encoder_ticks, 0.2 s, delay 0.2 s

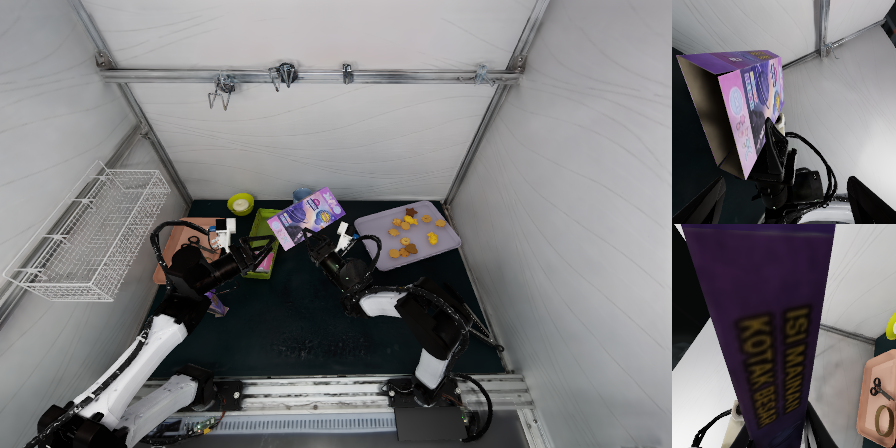R joints 43 100 44 76 0 78, 353 23 296, 69 64 33, 38 6 -92, 26. L joints -18 55 40 14 36 -64, 285 114 340, 59 -80 -1, -32 -25 91, 88. Camera -125 -41 927, 63 -2 -78, -2 -100 1
2533,3191,2547,2909,2046,2932,26,1844,2671,2504,2202,2463,1314,88

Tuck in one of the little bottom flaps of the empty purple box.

2541,3168,2551,2917,2058,2941,21,1838,2683,2478,2218,2463,1315,88
